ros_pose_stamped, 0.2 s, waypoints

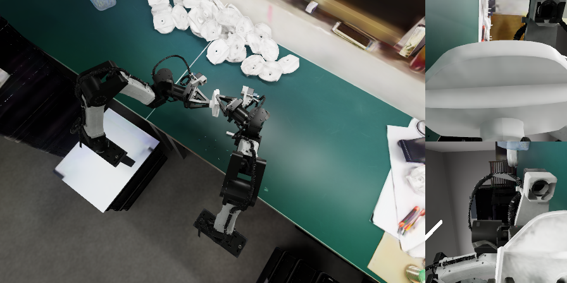R 401 -26 190, 13 99 0, -3 1 -100, 7. L 377 14 141, 23 -97 -3, 5 -2 100, 25. Camera 52 -244 970, 24 17 -96, 57 -82 -1
right_pose: {position: {x: 0.4015, y: -0.0263, z: 0.1903}, orientation: {x: -0.704, y: 0.058, z: -0.038, w: 0.707}}
right_gripper: {position: 0.0066}
left_pose: {position: {x: 0.3772, y: 0.0138, z: 0.1414}, orientation: {x: 0.710, y: 0.097, z: 0.065, w: 0.695}}
left_gripper: {position: 0.0249}

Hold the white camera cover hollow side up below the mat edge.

right_pose: {position: {x: 0.4045, y: -0.0239, z: 0.1950}, orientation: {x: -0.703, y: 0.060, z: -0.045, w: 0.707}}
right_gripper: {position: 0.0021}
left_pose: {position: {x: 0.3768, y: 0.0135, z: 0.1459}, orientation: {x: 0.706, y: 0.089, z: 0.073, w: 0.699}}
left_gripper: {position: 0.0000}
